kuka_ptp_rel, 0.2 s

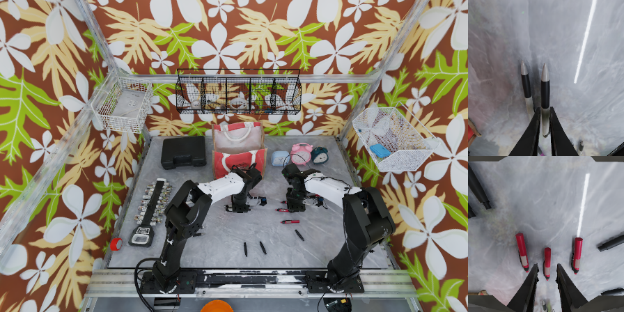R joints 21 101 64 -52 0 116, 284 -195 37, 0 0 -100, -100 8 0, 29. L joints -43 120 87 -58 0 47, 281 40 33, -1 1 -100, -100 0 1, 10. Camera -105 63 901, 62 0 -78, 0 -100 0

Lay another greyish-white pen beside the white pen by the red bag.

R: PTP_REL {A1 -0.14, A2 1.51, A3 -0.93, A4 2.25, A5 -0.05, A6 -0.18}
R: GRIP(29.8)
L: PTP_REL {A1 0.14, A2 1.10, A3 -0.18, A4 1.29, A5 0.00, A6 0.14}
L: GRIP(0.0)
